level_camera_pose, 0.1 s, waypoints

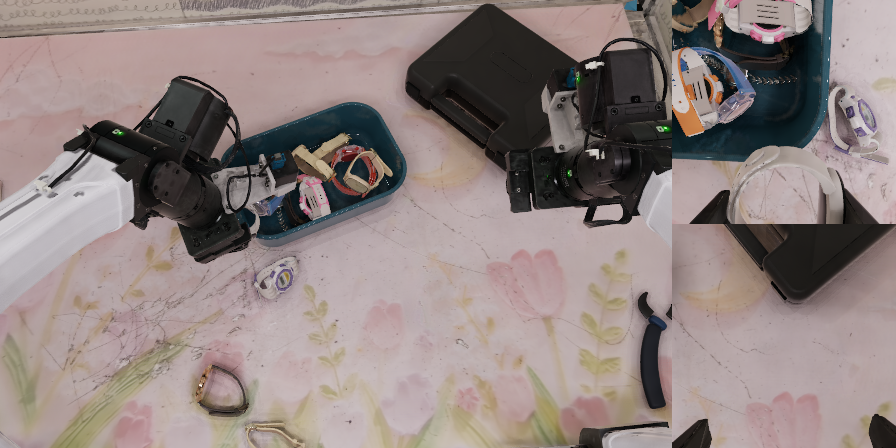R 246 660 363, -4 91 40, 99 0 10, 88. L -145 708 334, 22 96 20, 40 10 -91, 56. Camera 813, -2 91 42, 100 2 0
R561665341496591540599500510088 L464677334522596520540510409056

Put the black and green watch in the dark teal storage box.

R561665341496591541600500509088 L482676355531589534546518413051
